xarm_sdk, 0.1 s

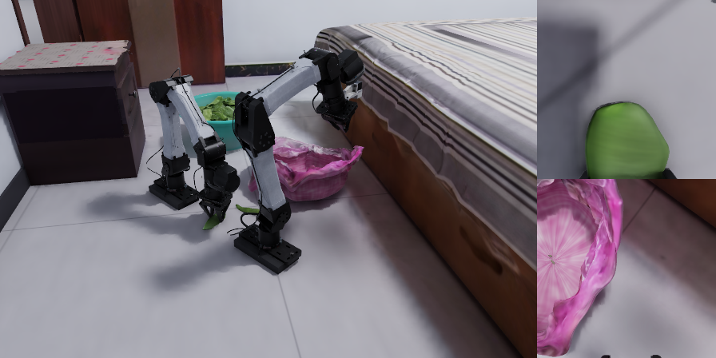R 272 -272 324, 48 1 -88, 0 -100 -1, 23. L -8 2 13, 0 0 -100, 27 -96 0, 38. Camera -697 -878 797, 63 59 -50, 68 -73 0
right.set_servo_cartesian([271.5, -271.7, 324.2, -179.2, -28.6, -0.2])
right.set_gripper_position(208)
left.set_servo_cartesian([-8.0, 2.1, 13.0, 180.0, -0.3, 15.5])
left.set_gripper_position(343)

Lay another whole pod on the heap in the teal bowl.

right.set_servo_cartesian([271.4, -271.6, 324.3, -179.2, -28.6, -0.2])
right.set_gripper_position(212)
left.set_servo_cartesian([-7.9, 1.6, 22.8, 179.8, -0.2, 15.5])
left.set_gripper_position(309)
